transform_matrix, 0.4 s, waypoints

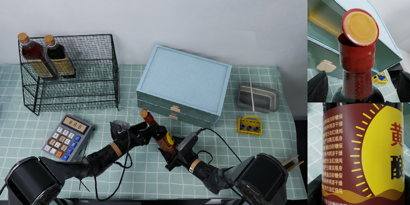R 230 -62 75, 63 65 -43, 72 -70 0, 62. L 272 9 159, 63 -76 -17, -41 -51 75, 63. Camera -1 1 937, 43 -1 -90, 0 -100 1
right matrix: 0.302 0.715 0.630 0.230 0.303 -0.699 0.648 -0.062 0.904 -0.005 -0.427 0.075; gripper: 0.062
left matrix: 0.657 -0.412 0.631 0.272 0.404 -0.514 -0.756 0.009 0.636 0.752 -0.171 0.159; gripper: 0.063

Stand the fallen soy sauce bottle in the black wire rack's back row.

right matrix: 0.283 0.717 0.637 0.231 0.286 -0.697 0.657 -0.061 0.915 -0.004 -0.402 0.081; gripper: 0.022
left matrix: 0.655 -0.409 0.635 0.289 0.408 -0.517 -0.753 -0.007 0.636 0.752 -0.172 0.155; gripper: 0.062
